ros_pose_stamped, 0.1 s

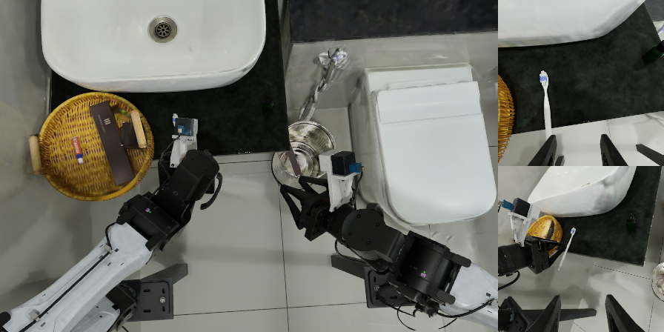R 204 -49 173, 62 61 -48, 36 -78 -52, 45. L 291 139 86, 66 -9 -75, -12 -99 1, 44. Camera 127 37 837, 18 -1 -98, -5 -100 0
right_pose: {position: {x: 0.2035, y: -0.0491, z: 0.1730}, orientation: {x: -0.859, y: -0.061, z: -0.387, w: 0.330}}
right_gripper: {position: 0.0450}
left_pose: {position: {x: 0.2907, y: 0.1385, z: 0.0862}, orientation: {x: 0.933, y: -0.056, z: 0.355, w: 0.026}}
left_gripper: {position: 0.0439}

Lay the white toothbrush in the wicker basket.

right_pose: {position: {x: 0.2034, y: -0.0489, z: 0.1730}, orientation: {x: -0.859, y: -0.062, z: -0.387, w: 0.331}}
right_gripper: {position: 0.0457}
left_pose: {position: {x: 0.2780, y: 0.1663, z: 0.0888}, orientation: {x: 0.939, y: -0.018, z: 0.343, w: 0.003}}
